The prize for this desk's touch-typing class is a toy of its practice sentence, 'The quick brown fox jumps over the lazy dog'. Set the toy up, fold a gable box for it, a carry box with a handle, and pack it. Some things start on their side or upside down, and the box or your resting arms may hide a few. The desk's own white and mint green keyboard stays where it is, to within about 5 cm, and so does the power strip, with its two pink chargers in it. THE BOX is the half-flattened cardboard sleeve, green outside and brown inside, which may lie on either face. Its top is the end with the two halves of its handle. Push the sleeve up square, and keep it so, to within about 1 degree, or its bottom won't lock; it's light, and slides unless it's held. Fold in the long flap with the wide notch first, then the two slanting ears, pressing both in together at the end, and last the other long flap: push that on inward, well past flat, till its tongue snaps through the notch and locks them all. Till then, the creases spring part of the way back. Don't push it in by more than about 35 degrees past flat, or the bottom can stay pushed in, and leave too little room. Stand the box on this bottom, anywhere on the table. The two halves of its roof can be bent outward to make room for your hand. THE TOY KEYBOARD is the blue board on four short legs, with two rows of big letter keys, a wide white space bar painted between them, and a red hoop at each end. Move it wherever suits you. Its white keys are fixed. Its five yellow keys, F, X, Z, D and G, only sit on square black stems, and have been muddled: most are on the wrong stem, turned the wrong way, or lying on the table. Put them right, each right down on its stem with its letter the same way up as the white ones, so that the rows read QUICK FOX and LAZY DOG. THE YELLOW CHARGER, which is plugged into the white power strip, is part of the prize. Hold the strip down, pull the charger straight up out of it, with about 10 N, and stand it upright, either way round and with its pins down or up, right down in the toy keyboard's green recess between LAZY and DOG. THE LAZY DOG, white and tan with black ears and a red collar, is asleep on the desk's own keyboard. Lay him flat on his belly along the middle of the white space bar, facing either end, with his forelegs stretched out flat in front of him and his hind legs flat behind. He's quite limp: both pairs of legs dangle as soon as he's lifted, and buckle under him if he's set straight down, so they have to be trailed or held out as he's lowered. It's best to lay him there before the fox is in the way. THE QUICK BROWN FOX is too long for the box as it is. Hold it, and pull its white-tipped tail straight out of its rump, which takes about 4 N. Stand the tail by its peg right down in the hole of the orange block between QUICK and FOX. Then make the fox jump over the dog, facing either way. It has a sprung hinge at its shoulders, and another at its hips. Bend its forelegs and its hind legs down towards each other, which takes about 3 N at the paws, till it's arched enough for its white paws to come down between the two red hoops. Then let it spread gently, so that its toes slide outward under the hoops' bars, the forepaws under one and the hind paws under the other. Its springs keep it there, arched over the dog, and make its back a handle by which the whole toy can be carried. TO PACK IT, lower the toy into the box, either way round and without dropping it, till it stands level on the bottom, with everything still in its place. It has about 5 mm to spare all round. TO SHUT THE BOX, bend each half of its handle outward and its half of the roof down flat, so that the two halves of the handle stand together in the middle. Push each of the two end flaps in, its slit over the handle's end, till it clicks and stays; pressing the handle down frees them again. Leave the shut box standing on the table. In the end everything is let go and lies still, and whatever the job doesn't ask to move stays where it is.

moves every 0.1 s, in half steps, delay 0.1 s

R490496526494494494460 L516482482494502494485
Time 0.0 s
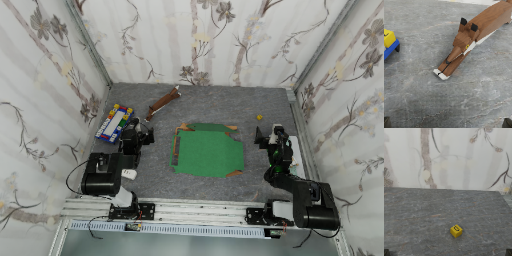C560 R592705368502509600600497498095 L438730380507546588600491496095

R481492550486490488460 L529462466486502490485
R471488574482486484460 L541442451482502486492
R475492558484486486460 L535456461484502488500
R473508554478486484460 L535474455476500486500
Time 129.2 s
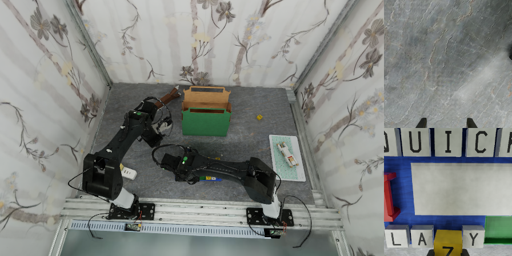C560 R498731318500599516600500499021 L459718354512599508567498426033

hold
R498504500
R498510500
R498510500
R498516500
R500522500
R502522500
R502520498
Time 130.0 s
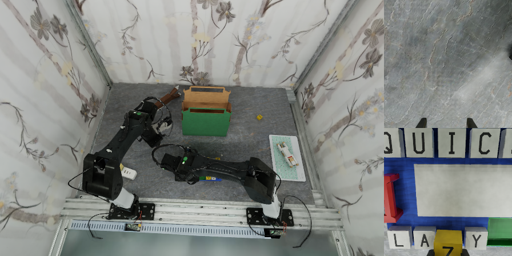C560 R498731318499599516600501499021 L459718354512599508567498426033

R502516500
R502516500
R502516500
R502516500
R502516500
R502514500
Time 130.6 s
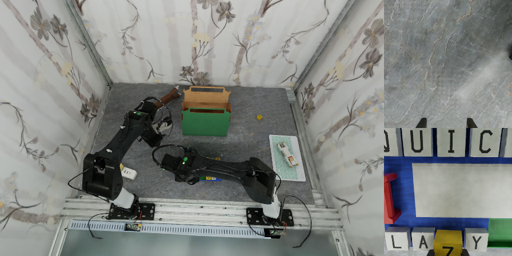C560 R498732318499599516600501499021 L459718354512599508567498426033

R502510500
R500506500
R500506500
R500504502
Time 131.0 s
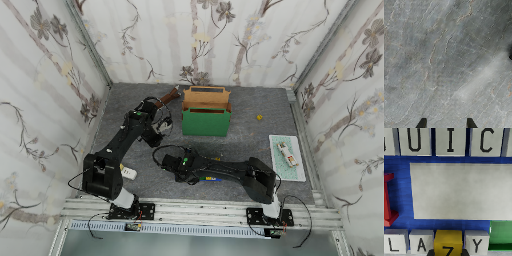C560 R498733317499599516600501499021 L459718354512599508567498426033

R502504500
R502504500
R502504500
R502504500
R502504500
R502504500
R502504500
R500504500
R500504500
R500504500
hold
R500504500
hold
R500504500
R500500500500500498514
R502498502500500500513
R502498502500500500511
R502498500
R502450500
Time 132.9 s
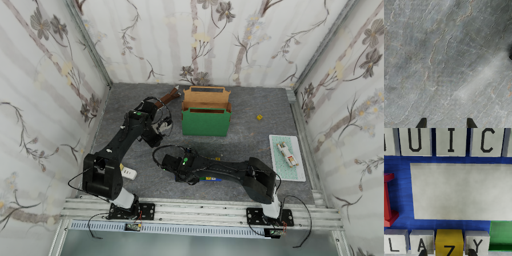C560 R498733318499599516600501499033 L459718354512599508567498426033

R502402500
R500404500
R504432500
R552468491498500492505
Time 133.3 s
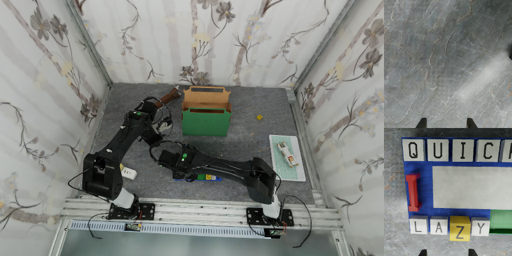C560 R495724319497598517600504499033 L459718354512599508567498426033

R582478489498500490505
R588476491500500494500
R586470495
R572472497502500500500
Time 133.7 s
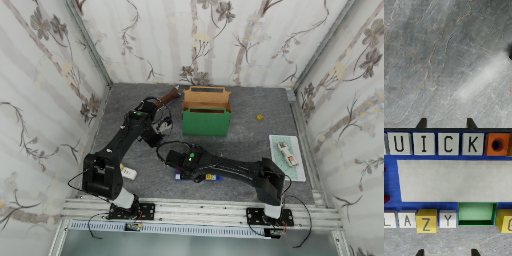C560 R505722317501599515600499499038 L459718354512599508567498426033

R564478499
R552482501
R536484501
R526490502502500502500
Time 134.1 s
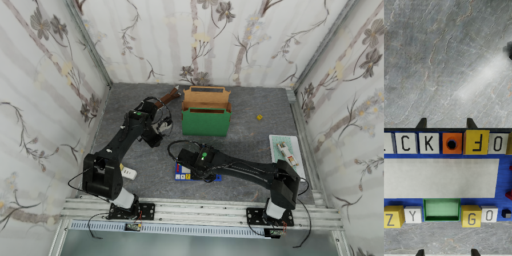C560 R515721316503599515600497498038 L459718354512599508567498426033

R520496502
R522500502
R520498502
R516496504
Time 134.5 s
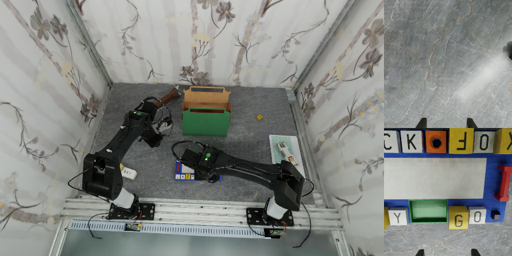C560 R519722316504599515600496498038 L459718354512599508567498426033

R514496504
R516496504504502504500
R512494504
R506490504
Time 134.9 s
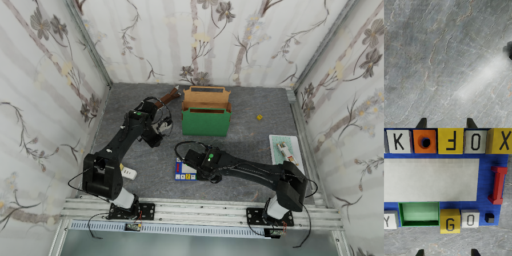C560 R521724316504599515600497498038 L459718354512599508567498426033

R502486504
R502486504
R504486504
R504486504
R504486504
R504488502
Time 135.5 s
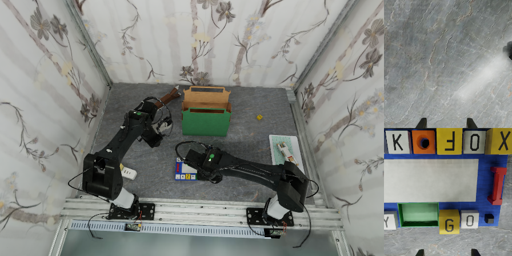C560 R521724317503599515600498498038 L459718354512599508567498426033

R504492500
hold
hold
hold
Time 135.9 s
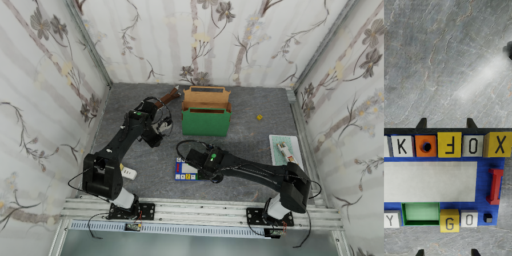C560 R521722317502599516600499498038 L459718354512599508567498426033

hold
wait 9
R500520502
R500536506
R498534508
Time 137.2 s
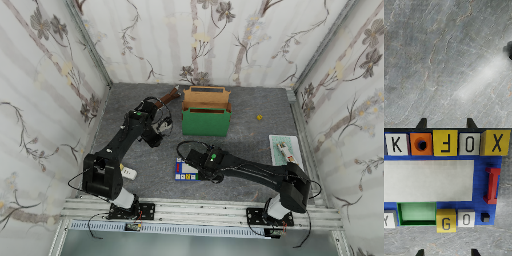C560 R523724316503599516600497498038 L459718354512599508567498426034

R490534512
R484532514
R486536512
R486530512
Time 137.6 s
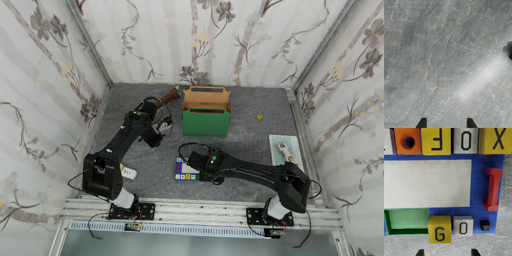C560 R524728316503599516600497497038 L459718354512599508567498426034

R486530512
R488530512
R490534510
R492534508
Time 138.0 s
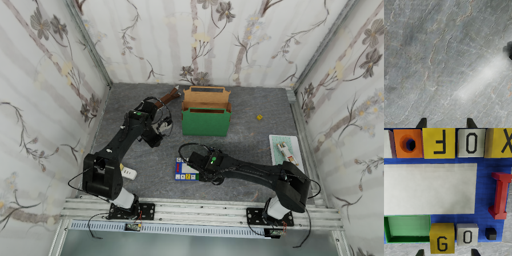C560 R523730317502599517600499497038 L459718354512599508567498426034

R490532508
R490524508
R490520508
R492516506
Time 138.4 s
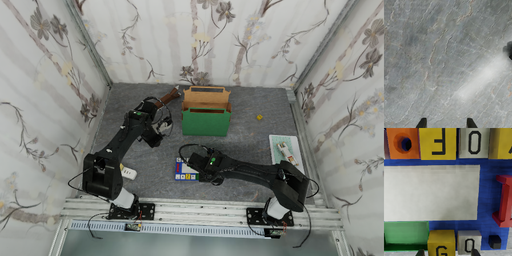C560 R523732317502599517600499497038 L459718354512599508567498426034

R494516506
R494514506498498498462
R494510504498498498462
R496510504498498496480
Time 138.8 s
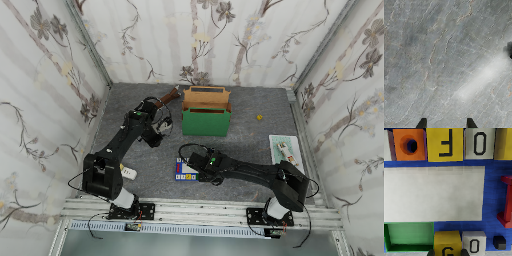C560 R523732318501599517600499497021 L459718354512599508567498426034

R496512504498498496480
R496512504498498496480
R496512504
R496512504
R496512504
R496510504
R496510504
R496510504
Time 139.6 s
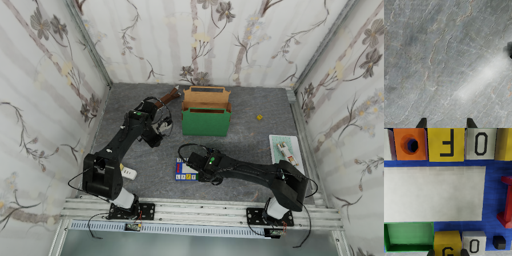C560 R523732318502599516600498498021 L459718354512599508567498426034

R496510504
R496510504500500500514
R496510504500500500512
R496510504500500500511
R496506504
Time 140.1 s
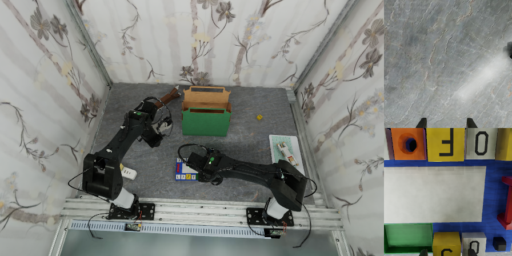C560 R523733318503599516600497498033 L459718354512599508567498426034

R494504504
R496504504
R496506502
R496510502
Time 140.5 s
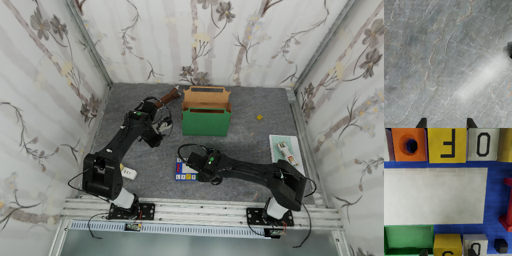C560 R522733318503599516600498498033 L459718354512599508567498426034

R498510502
R498510502
R500508502
R500506502
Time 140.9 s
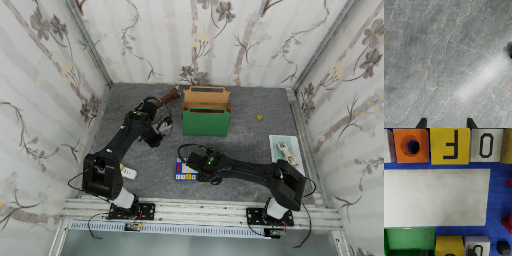C560 R522734318502599516600498498033 L459718354512599508567498426034

R500502500500502500468
R500500500500500500468
R500500500500500500480
R500500500498500500480
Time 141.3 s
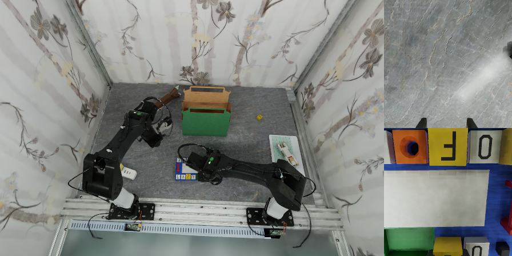C560 R522734318502599516600498498021 L459718354512599508567498426034

R500500500498500500480
hold
R500452498
R500404498
R498410498
R502436496
R540480489
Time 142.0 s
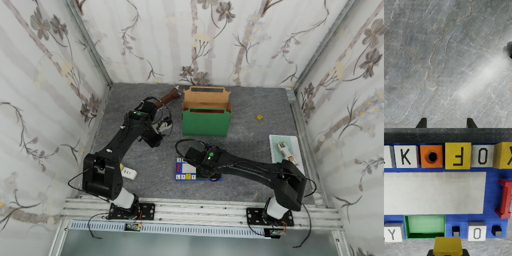C560 R520724320502599517600499498021 L459718354512599508567498426034

R558500489
R564502491
R550500493
R526496498502496506490
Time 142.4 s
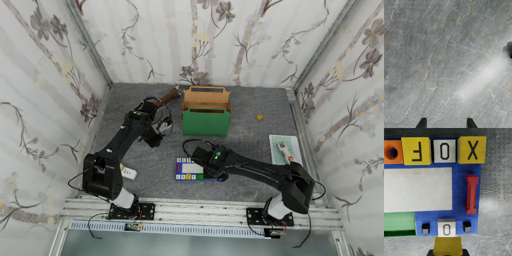C560 R529725318506599515600495497021 L459718354512599508567498426034

R510504500504496508490
R502510500504496508490
R502512500504498508490
R500508502504500508490
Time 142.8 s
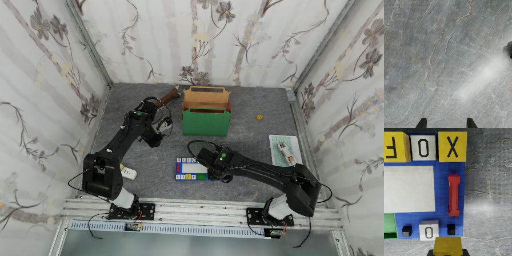C560 R533727318506599515600494498021 L459718354512599508567498426034

R498506504504500510490
R498506504504500508490
R498506502504500508490
R496502502504500508490
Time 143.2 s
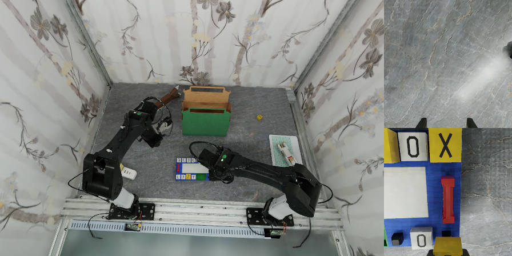C560 R535730318506599515600494498021 L459718354512599508567498426034

R496498502504500508490
R494494502504500508490
R494492502502500508490
R494492502502500508490
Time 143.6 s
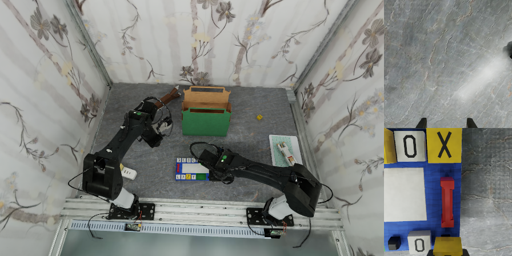C560 R535731318506599515600494498021 L459718354512599508567498426034

R494492500502500508490
R494490500502498508490
R494490498502498508490
R494492498502500506490
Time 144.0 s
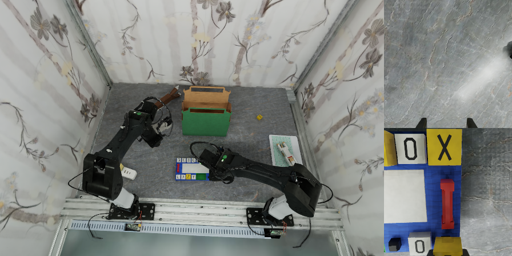C560 R535731318505599515600495498021 L459718354512599508567498426034

R494492498502500506490
R494492498502500506490
R494492498502500506490
R494492498502500506490
R494492498502500506490
R496494498502500506490
R496496498
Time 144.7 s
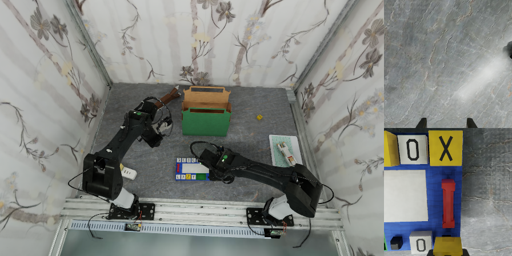C560 R535730318504599516600496499021 L459718354512599508567498426034

R498498498
R496500498
R498500496
R498500496
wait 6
R498508500
R498514500
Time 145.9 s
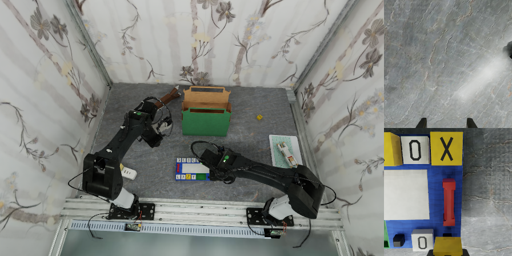C560 R534730318503599517600497499021 L459718354512599508567498426034

R500516500
R498518500
R498518500500498500490
R498518500
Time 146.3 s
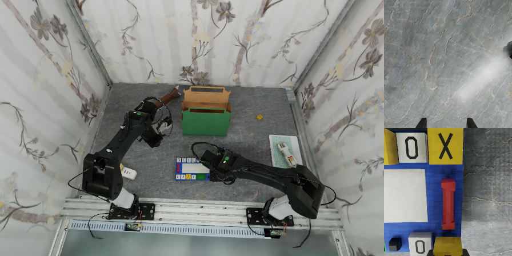C560 R535732318502599517600498499021 L459718354512599508567498426034

R498516500
R500512500
R500508500
R500508500
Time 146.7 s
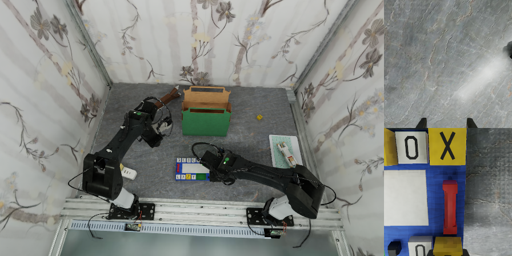C560 R534733318501599517600499499021 L459718354512599508567498426034

R500508500
R500508500
R500508500
R502508500
R502508500
R500506500
R500506500
R502506500
R500506500
R500506500
R500506500
R500506500
R500506500
R500504500
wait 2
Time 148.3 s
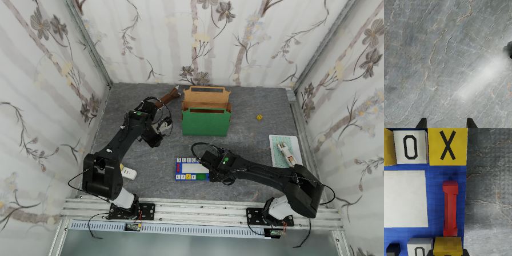C560 R534734318502599517600498499021 L459718354512599508567498426034

R502500500500498498514
R502496502500498498513
R502496502500498498511
R500496500
R500448500
